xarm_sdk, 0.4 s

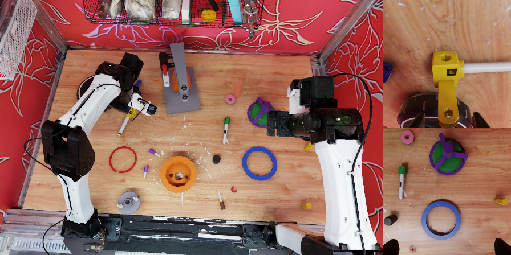R 306 -293 249, 37 0 -93, 0 -100 0, 93. L 430 235 92, 13 24 -96, -95 32 -5, 43. Camera 24 -38 890, 38 2 -93, 5 -100 -1
right.set_servo_cartesian([305.6, -292.6, 248.6, 179.9, -21.8, 0.1])
right.set_gripper_position(850)
left.set_servo_cartesian([430.1, 235.2, 92.0, -176.8, 15.8, -107.5])
left.set_gripper_position(393)

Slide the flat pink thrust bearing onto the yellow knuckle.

right.set_servo_cartesian([305.6, -292.6, 248.5, 179.9, -21.8, 0.1])
left.set_servo_cartesian([429.9, 235.6, 104.2, -174.8, 15.1, -108.0])
left.set_gripper_position(401)
